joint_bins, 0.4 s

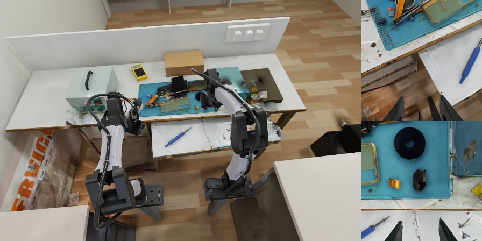R joints 8 97 77 -48 4 9, 392 -161 142, 38 -1 -92, -2 -100 0, 42. L joints 8 68 52 -45 20 30, 294 189 162, 51 -27 -82, -45 -89 1, 41. Camera -192 17 910, 55 -3 -84, -9 -100 -2

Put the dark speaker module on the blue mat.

131 99 108 127 131 130 118 128 128 128 128 128 128 116
